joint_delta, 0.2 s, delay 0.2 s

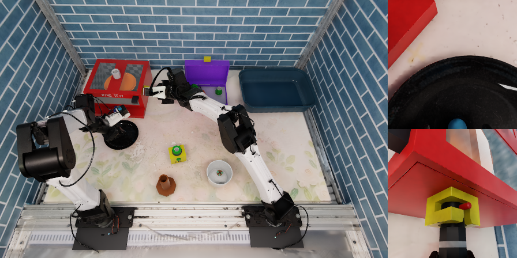R joints 38 149 126 -5 -17 -62, 531 155 90, 49 73 -47, 72 -4 69, 20. L joints 14 101 57 -30 30 63, 355 301 33, 33 -43 -84, -81 -58 -1, 40. Camera -118 -8 833, 51 -1 -86, -1 -100 1

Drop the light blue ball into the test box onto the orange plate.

R504507501514507503480 L499522496516495496499
